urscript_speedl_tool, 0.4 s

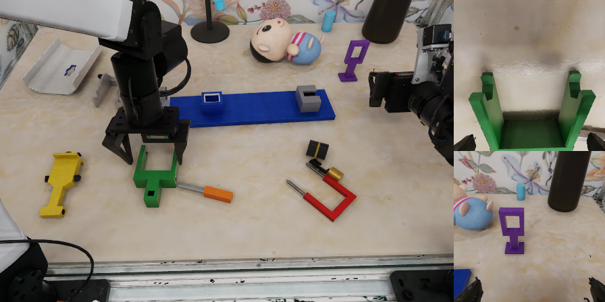R 332 379 498, -1 26 96, 100 -3 2, 93. L -133 440 345, 1 99 -17, 100 -1 -1, 90. Camera 481, 0 77 63, 100 1 0

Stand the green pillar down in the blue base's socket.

speedl(in_tool([0.000, 0.000, 0.000, 0.00, 0.00, 0.00]), a=5) # right
rq_move(0) # right
speedl(in_tool([-0.001, 0.002, 0.028, 0.00, 0.00, 0.00]), a=5) # left
rq_move(10) # left
